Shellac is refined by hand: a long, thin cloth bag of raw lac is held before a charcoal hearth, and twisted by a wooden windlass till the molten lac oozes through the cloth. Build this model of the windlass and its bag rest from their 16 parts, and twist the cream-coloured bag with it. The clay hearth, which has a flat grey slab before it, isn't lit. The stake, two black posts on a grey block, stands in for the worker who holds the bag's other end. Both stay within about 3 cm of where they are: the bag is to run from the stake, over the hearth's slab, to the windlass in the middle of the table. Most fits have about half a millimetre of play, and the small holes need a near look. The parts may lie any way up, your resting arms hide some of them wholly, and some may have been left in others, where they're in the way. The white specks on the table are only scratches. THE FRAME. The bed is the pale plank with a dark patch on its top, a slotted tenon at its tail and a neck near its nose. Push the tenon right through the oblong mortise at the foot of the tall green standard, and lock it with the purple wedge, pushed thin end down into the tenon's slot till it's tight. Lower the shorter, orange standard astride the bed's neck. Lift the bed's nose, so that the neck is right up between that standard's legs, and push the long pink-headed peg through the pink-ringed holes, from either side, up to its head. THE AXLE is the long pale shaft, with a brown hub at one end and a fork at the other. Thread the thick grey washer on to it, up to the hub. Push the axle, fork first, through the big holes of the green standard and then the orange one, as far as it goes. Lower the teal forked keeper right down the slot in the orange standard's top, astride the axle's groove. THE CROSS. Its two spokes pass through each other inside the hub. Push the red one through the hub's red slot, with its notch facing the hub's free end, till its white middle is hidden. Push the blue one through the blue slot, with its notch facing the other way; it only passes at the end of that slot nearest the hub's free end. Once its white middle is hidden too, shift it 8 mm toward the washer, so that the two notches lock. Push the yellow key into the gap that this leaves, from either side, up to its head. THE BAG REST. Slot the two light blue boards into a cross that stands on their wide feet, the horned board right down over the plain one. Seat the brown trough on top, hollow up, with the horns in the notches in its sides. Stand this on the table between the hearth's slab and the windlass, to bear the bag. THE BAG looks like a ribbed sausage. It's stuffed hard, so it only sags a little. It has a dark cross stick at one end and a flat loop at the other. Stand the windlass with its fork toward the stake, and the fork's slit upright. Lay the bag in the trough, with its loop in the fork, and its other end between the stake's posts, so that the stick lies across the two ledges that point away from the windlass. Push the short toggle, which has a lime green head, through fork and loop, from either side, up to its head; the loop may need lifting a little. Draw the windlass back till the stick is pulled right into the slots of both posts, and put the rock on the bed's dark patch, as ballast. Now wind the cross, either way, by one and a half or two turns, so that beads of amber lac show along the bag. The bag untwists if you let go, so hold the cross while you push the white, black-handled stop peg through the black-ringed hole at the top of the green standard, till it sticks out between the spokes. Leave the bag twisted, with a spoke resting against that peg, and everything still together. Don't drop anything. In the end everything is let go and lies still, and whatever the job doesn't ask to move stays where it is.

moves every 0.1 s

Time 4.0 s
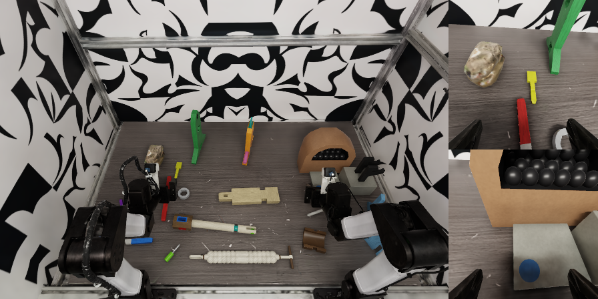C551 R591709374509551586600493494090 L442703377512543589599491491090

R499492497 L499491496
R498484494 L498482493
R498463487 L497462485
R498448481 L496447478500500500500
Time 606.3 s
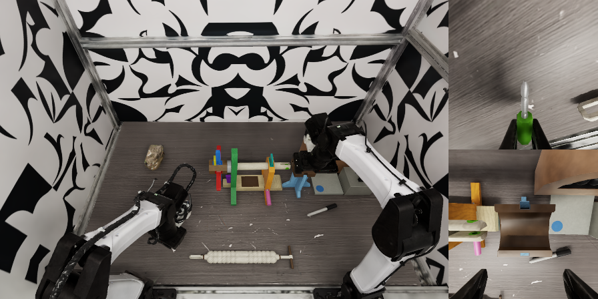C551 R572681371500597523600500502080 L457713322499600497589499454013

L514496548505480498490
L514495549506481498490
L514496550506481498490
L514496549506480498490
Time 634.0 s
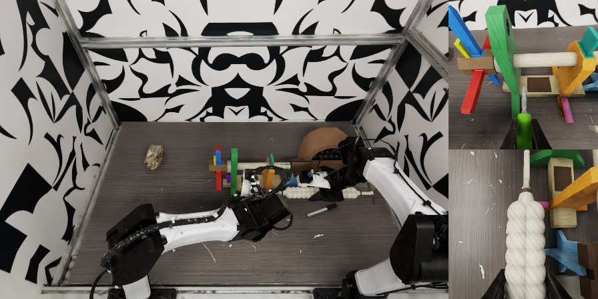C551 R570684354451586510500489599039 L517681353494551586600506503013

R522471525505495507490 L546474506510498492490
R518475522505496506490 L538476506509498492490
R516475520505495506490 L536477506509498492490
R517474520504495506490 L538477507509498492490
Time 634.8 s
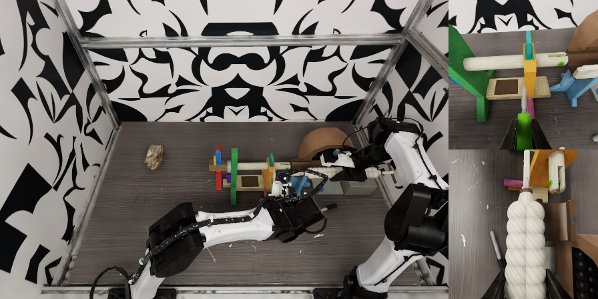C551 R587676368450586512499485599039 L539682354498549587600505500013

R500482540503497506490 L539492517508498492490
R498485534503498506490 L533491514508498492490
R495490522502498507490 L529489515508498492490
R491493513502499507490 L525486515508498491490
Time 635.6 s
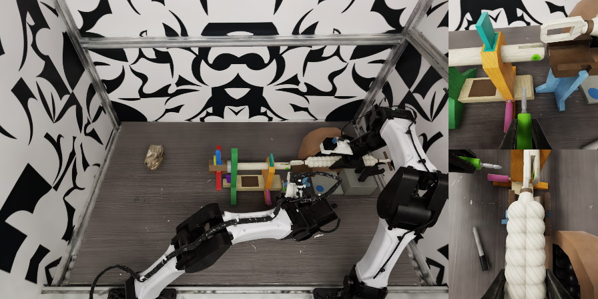C551 R589677379450586511497486599039 L550690358498549587600506499013

R491492513504499506490 L518481514508498491490
R491491514505499506490 L517482514508498491490
R490491515505499506490 L517482514507498491490
R490491515505499506490 L516482515507497491490
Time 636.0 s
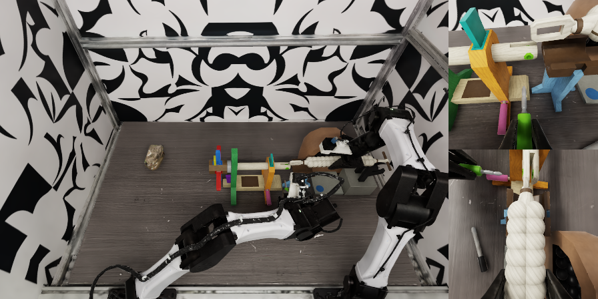C551 R589678380449586511497486599039 L553692359498548588600506499013

R491490514505500505490 L514481514507497490490
R491489513505500505490 L511480512507497491490
R492489511505500505490 L508480511507497492490
R492489511504500506490 L509480511507497492490
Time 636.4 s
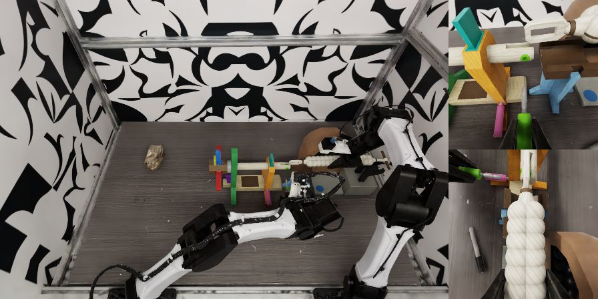C551 R589679381449586511497485599039 L554692360498548588600506499013

R492489510504500506490 L509480511507497491490
R492489510504500506490 L509479511507497491490
R493490508503500505490 L507481509506498492490
R494493505502500504490 L505485507505498494490
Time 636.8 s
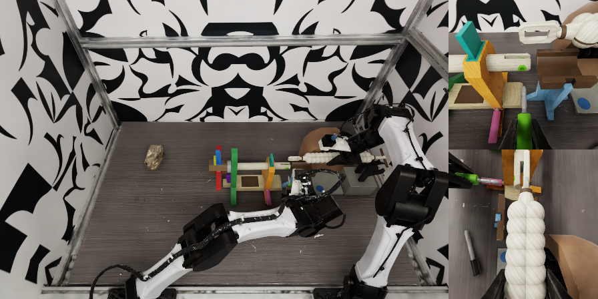C551 R587676383447583514497482598039 L555689362499545589600500501013

R496497502 L503491504503499497490
R498500500 L502494502
L501498500
hold
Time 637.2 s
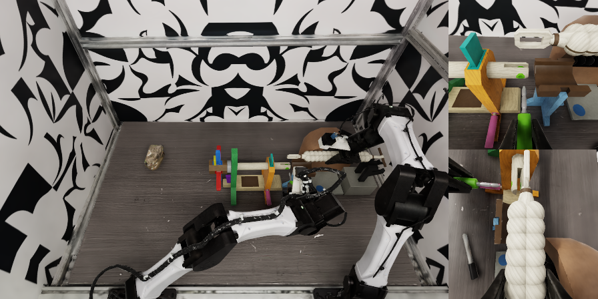C551 R587676383445582514498481598039 L556686363500543591600498502013

L499502499
L499502499
L499502499
L499502499
L499502499
L499502499
L499502499
L499502499
R501502499499500499490 L499502499
R501504499498500499490 L499502499
R501507498496500499490 L499502499
R500510498494499499490 L499502499
R500509498494499499490 L500502499
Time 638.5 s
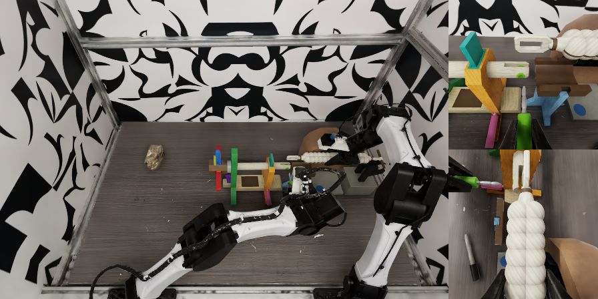C551 R586678383444582511498485599039 L556687363499543590600498502013

R501508497494499499490
R502507496494499498490
R503507496494499498490
R502505496496499498490
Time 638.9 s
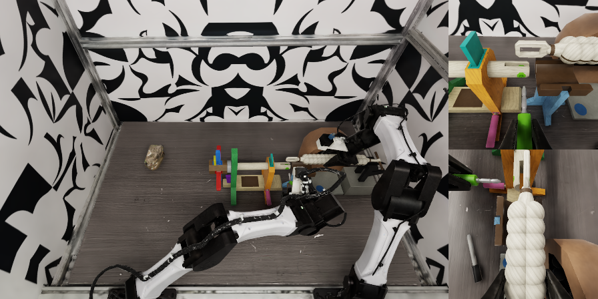C551 R586680383444582507498490599039 L556687363499543590600499502013

R502503496497499498490
R502501496498499498490
R502500496
R502500497
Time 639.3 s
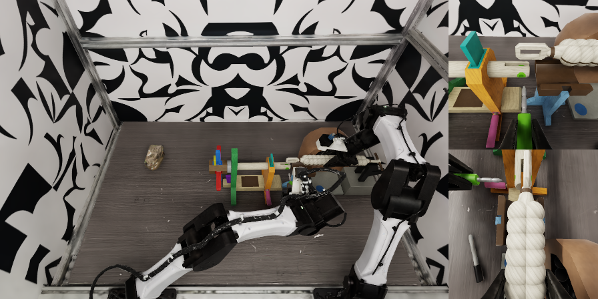C551 R586681383444583506498492600039 L556687363499543590600499502013

R502500497
R501501498
R501501498
hold
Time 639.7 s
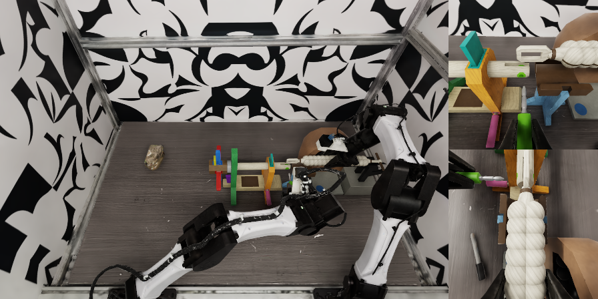C551 R587681382445583505497493600039 L556687363499543590600499502013

hold
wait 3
R500500501
R501501501
R501502501501500501490
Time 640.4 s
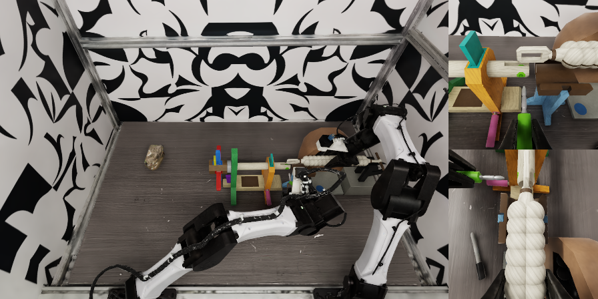C551 R587681382445584504496493600039 L556687363499543590600499501013

R501503501
R501504501
R501505501501500502490
R500506501
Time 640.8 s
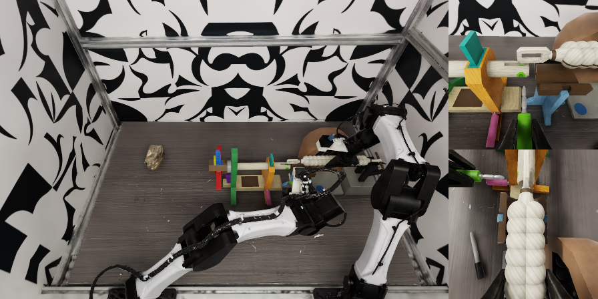C551 R587681383445584505496492600039 L556687363499543590600499501013

R500508500
R499509500
R499509501
R500508501
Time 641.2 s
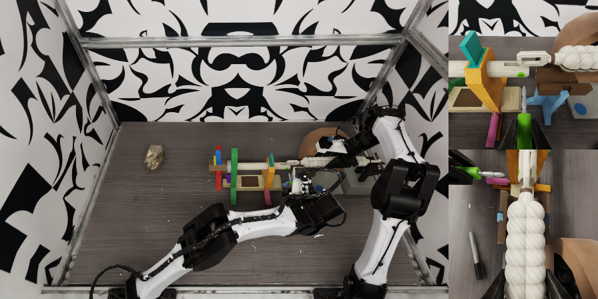C551 R587683382445583504495492600039 L556687363499543590600499501013

R500508502
R499507502
R500506501
R500505501
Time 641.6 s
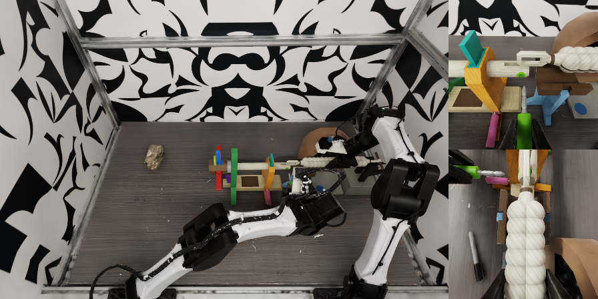C551 R587683382445583504495492600039 L556687363499543590600499501013

R500505502
R500504501
R500503501
R500502501
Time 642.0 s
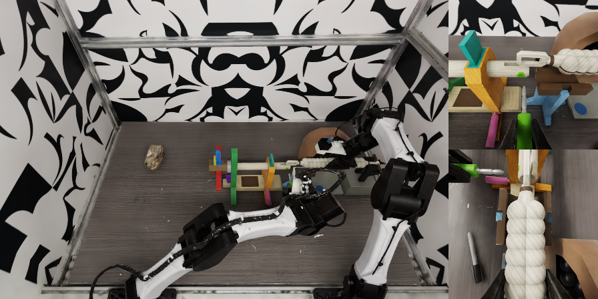C551 R587685382444583504496492600039 L556687363499543590600499501013

hold
hold
hold
hold
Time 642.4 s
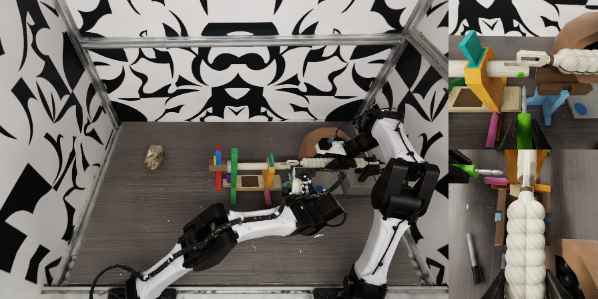C551 R587685383443582505496492600039 L556687363499543590600499501013

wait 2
R500499501
R500499501
R500498502
R499498503
R499498503
R499498503
R499498503
R499498503
R499498503
R500499502
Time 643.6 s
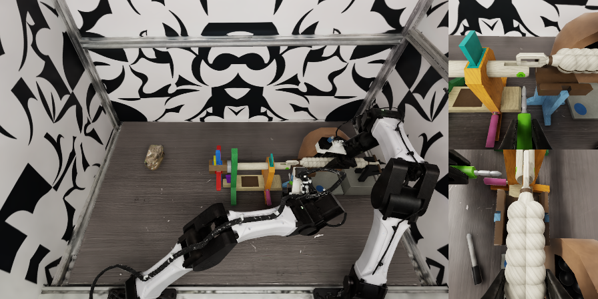C551 R587684383443582505497492600039 L556687363499543590600499501013

R500499502
R501500502
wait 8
R500501501
R500502501
R500504501
R500507500500499499490
R500509500
R500511501
R500513501
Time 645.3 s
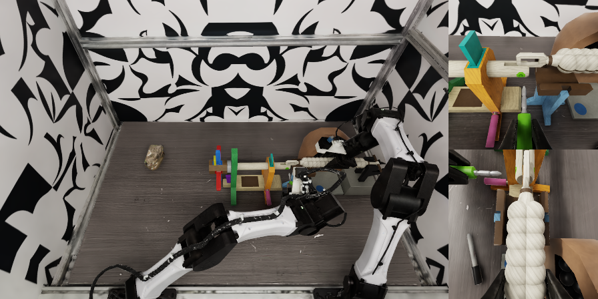C551 R587685383443582504497493600039 L556687363499543590600499501013

R500515501501499498490
R500513501
R500510501
R500506501
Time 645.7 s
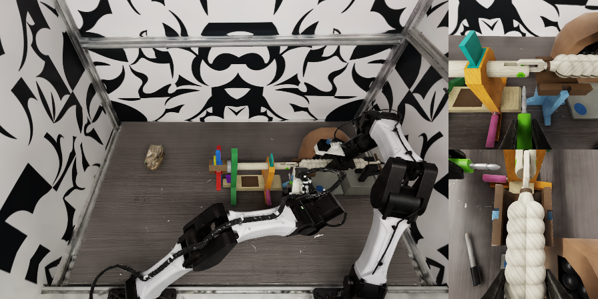C551 R587687383444583504497493600039 L556687363499543590600499501013

R500505501
R500503501
hold
hold
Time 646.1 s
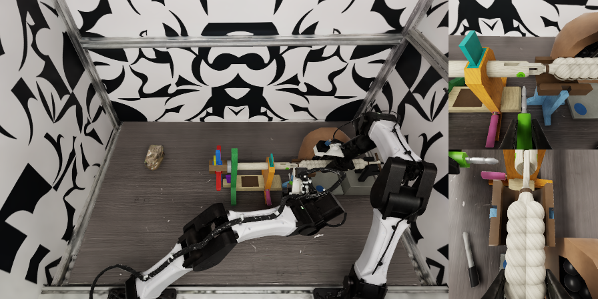C551 R587689383445583504496493600039 L556687363499543590600499501013

hold
R500498500
R500498499
R500498499
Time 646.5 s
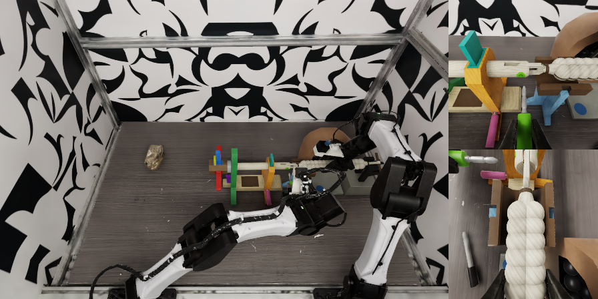C551 R587689383445583504496493600039 L556687363499543590600499501013

R500498499
R500497499
R500497499
R500497499
R500497499
R500497499
R499497499
R499497499
R498497499
R496497499
R494498499
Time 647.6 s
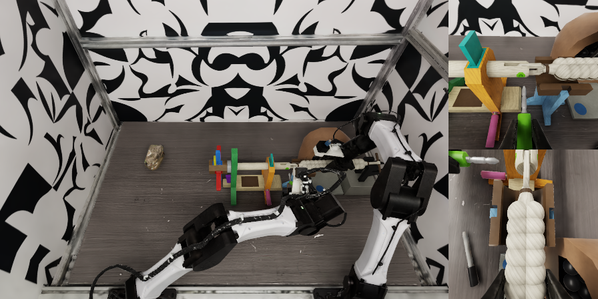C551 R587689383445583504496492600039 L556687363499543590600499501013

R493498499
R491499499
R489499499
R488498499
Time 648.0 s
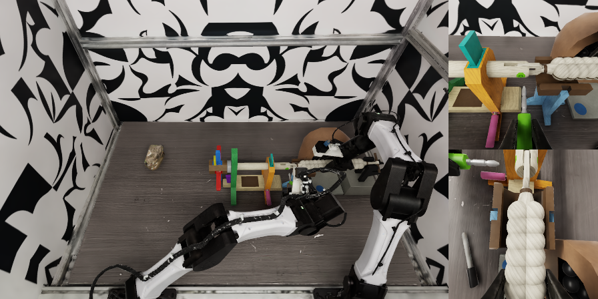C551 R586688383445584505495491600039 L556687363499543590600499501013

R490498499
R493499499
R494499499
R494499499
R494499499
R494500499
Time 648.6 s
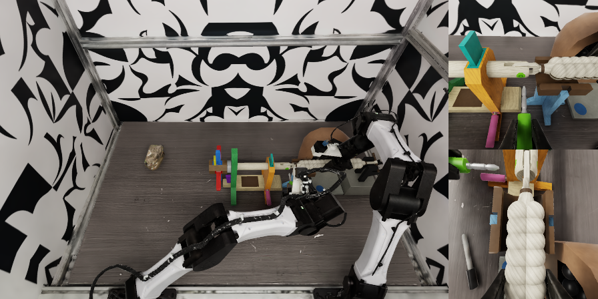C551 R585688383446584505495491599039 L556687363499543590600499501013

R495500499
R495499499
R495499498
R495499498
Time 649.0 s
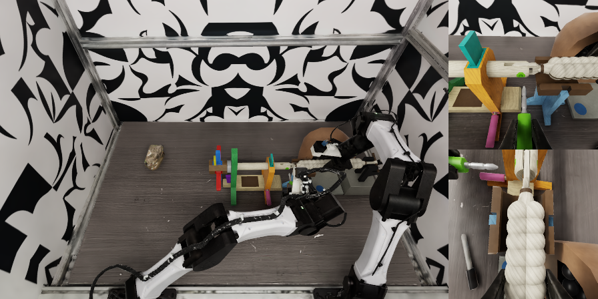C551 R585688383446584505496491600039 L556687363499543590600499501013

R496499498
R496499499
R496499499
R496499500
R496499500
R496499500
R497499500
R497499500
R497499500
R497499500
R497499500
R497499500
R497499500
R497499500 L499500502
R496499500 L497500503501499500490
R495499499 L496501505
R495499499 L495502507502499500490
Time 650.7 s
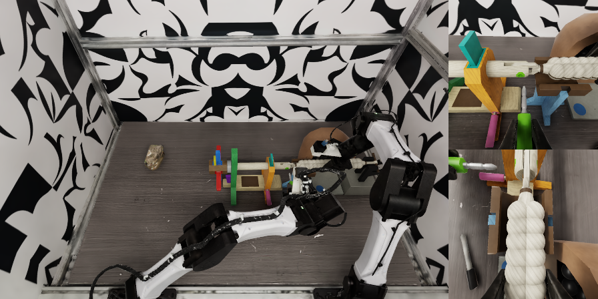C551 R585688383446584506496491600039 L556687363500543590600498501013

R495499499 L495503508
R495499499 L494504508
R495499499 L494503507
R495499499 L494504506
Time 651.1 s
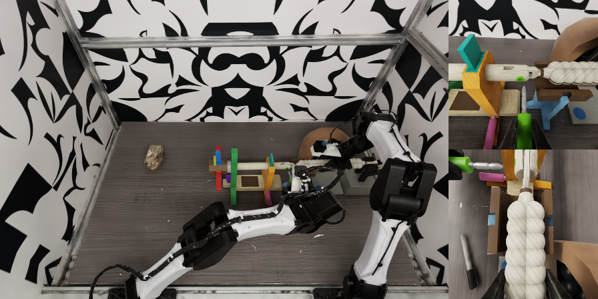C551 R585688383447584506496491600039 L556686364500542591600496502013

R495499499 L494504505
R495499499 L494504505
R495499499 L494505506
R495499499 L494505506
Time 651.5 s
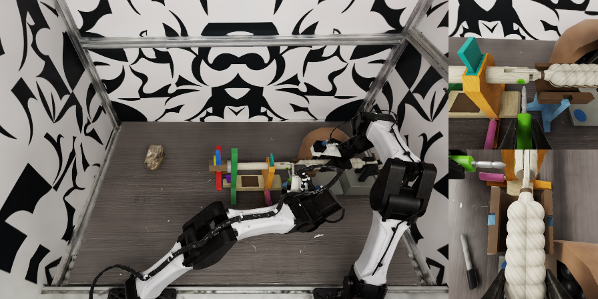C551 R585688383447584506496491600039 L556686365500541591600497502013

R495499499 L495505505
R495499499 L495505503
R495499499 L496505502
R495499499 L496505502
R495499499 L496505502
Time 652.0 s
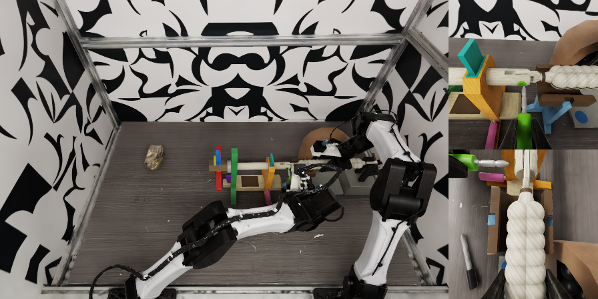C551 R585688383447584506496491600039 L556686366499541591600497502013

R495499499 L496506502
R495499499 L497504502
R495499499 L498502501
R495499499
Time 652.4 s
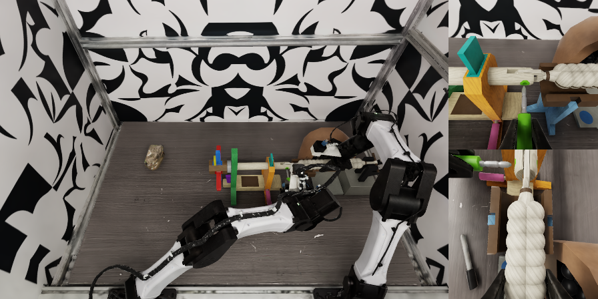C551 R585688383447584506496491600039 L555688367499541591600499502013

R495499499
R495499499
R495499499
R495499499
R495499499 L501499499
R495499499 L501499500
R495499499
R495499499 L501498500
R495499499 L501498501
R495499499 L501498501
R495499499 L502498501
R495499499 L502497502
R495499499 L502498502
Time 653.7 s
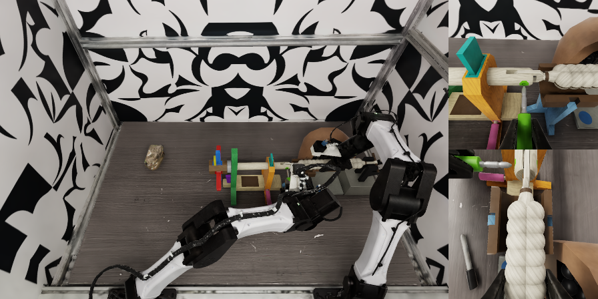C551 R585688384447584506496491600039 L555687367499541591600498502013

R495499499
R495499499
R495499499
R495499499
R495499499
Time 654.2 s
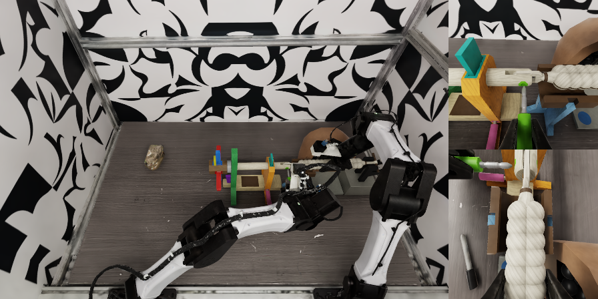C551 R585688384447584506496491600039 L555687367499541591600498502013

R495499499
R495499499
R495499499
R495499499
R495499499
R495499499
R495499499
R495499499
R495499499
R495499499 L500500501
R495499499 L500500502
R495499499 L500499503
R495499499 L500499503
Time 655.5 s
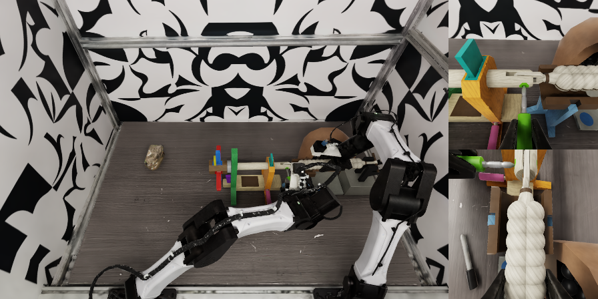C551 R585688384447584506496491600039 L555687368498541591600499502013

R495499499 L500499503
R495499499 L501500502
R495499499 L501500502
R495499499 L501500503
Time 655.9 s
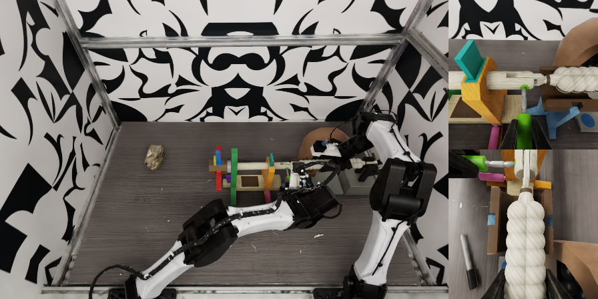C551 R585688384447584506496491600039 L555687368498541591600499502013

R495499499 L501499503
R495499499 L501499504
R495499499 L501499504
R495499499 L501499504
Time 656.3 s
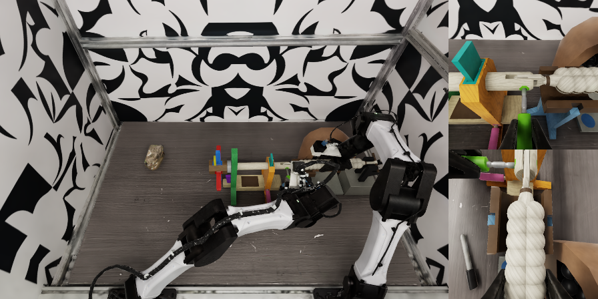C551 R585688384447584506496491600039 L555687369498542591600500502013

R495499499 L501499504
R495499499 L501499503
R495499499 L501499503
R495499499 L501499502
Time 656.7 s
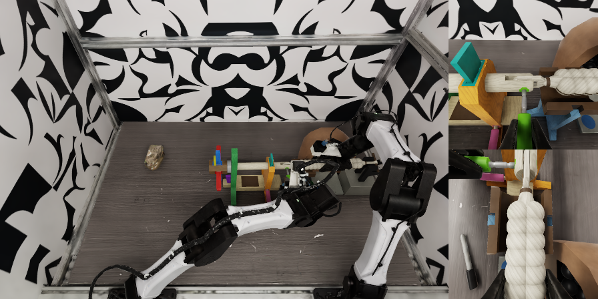C551 R585688384447584506496491600039 L555687369498542591600500502013

R495499499 L501499502
R495499499
R495499499
R495499499
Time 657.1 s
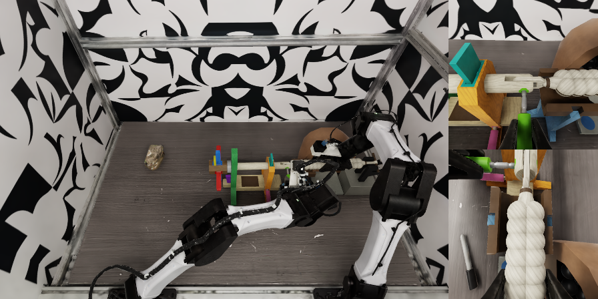C551 R585688384447584506497491600039 L555687370499542591600499502013

R495499499
R495499499
R495499499
R495499499
R495499498
R495499498 L500500500500499500490
R495499498 L500500501
R495499498 L500499502
R495499498 L498499502
R495499498 L498499503
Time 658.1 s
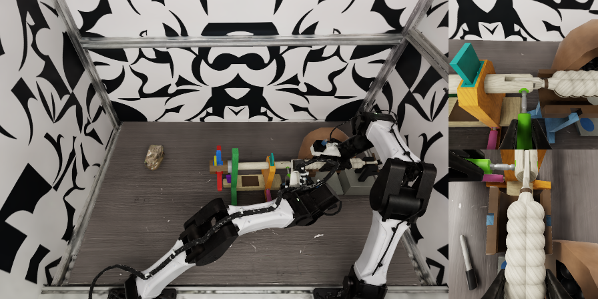C551 R585688384447584506497491600039 L555687370498541591600499502013

R495499498 L498499504499499500490
R495499498 L498499505
R495499497 L498499506
R495499497 L498499506
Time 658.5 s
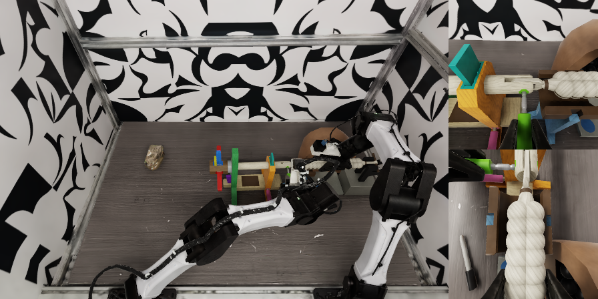C551 R585688384447584506498491600039 L555687371498542591600499503013

R495499497 L498499506
R495499497 L498499506
R495499497 L498499506499499500490
R495499497 L498499506
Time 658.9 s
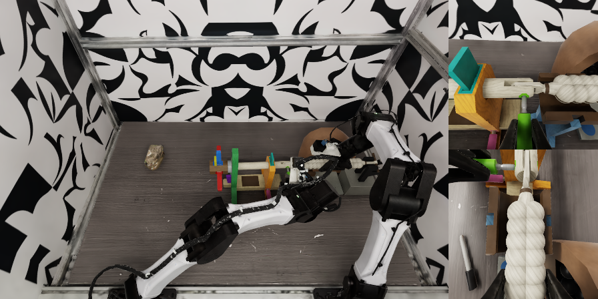C551 R585688384447584506498491600039 L555687372498542591600498503013

R495499497 L498499506
R495499497 L498499503
R495499497 L498500501
R495499497 L498500501
R495499497 L498500501
R495499497 L498500501
R495499497 L498499501
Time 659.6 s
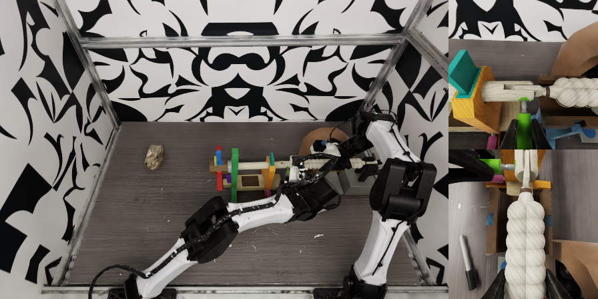C551 R585688384447584506498491600039 L555687373498543590600498503013

R495499497 L498500501
R495499497
R495499497 L498500501
R495499497 L498500501
R495499497
R495499497
R495499497
R495499497 L498500501
R495499497 L499500501
R495499497 L499499502
R495499497 L499499503501499500490
R495499497 L499499504
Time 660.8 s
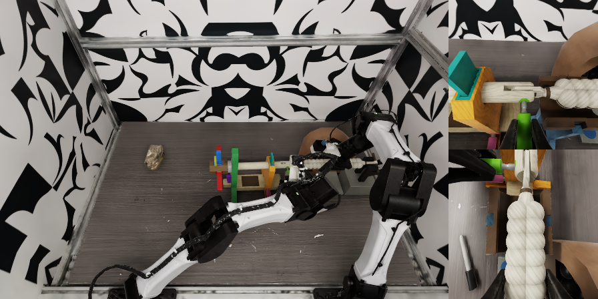C551 R585688384447584506498491600039 L555687374498543590600498503013

R495499497 L499499504
R495499497 L499499504
R495499497 L499499504
R495499497 L499498505
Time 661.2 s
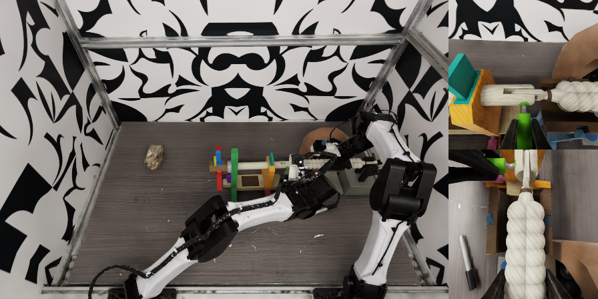C551 R585688384447584506498491600039 L555687375498543590600498504013

R495499497 L499498505
R495499497 L499498505
R495499497 L501499504
R495499497 L502499502
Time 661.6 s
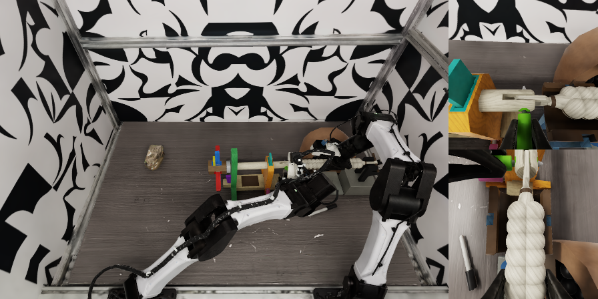C551 R585688384447584506498491600039 L554686377497543590600498504013

R495500497 L503499501
R495499497 L502499499
R495499497 L503499498
R495499497 L503499498
R495499497 L503499498
R495499497 L503499498
R495499497 L502499498
R495499497 L502499498
R495499497 L502499498
R495499497 L502499498
R495499497 L502499498
R495499497 L502499498
R495499497
R495500497
R495499497 L500499501
R495499497
R495499497 L500499502
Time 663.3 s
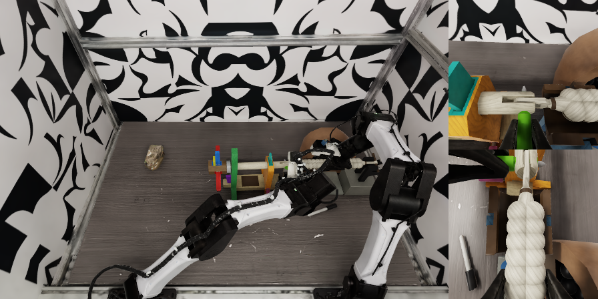C551 R585688384447584506498491600039 L554686377497543590600498504013

R495499497 L500498502
R495500497 L500498502
R495500497 L501499502
R495499497 L501498501
R495499497 L501498501
R495499497 L501498501
R495499497 L501498501
R495499497 L501498501
R495499497 L501498501
R495499497 L501498501
R495500497
R495499497
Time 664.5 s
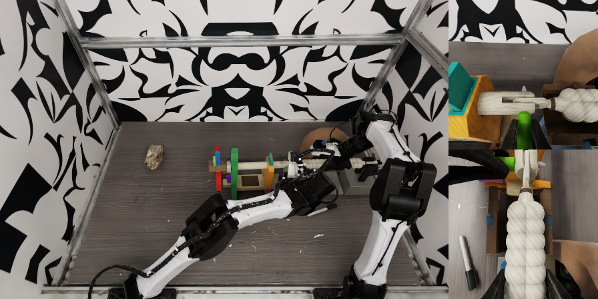C551 R585688384447584506498491600039 L554686377497543590600499504013

R495499497
R495499497
R495499497 L501499500501500499514
R495499497 L501498500501500499513
R495499497 L501498500501500499511
R495499497 L498503499
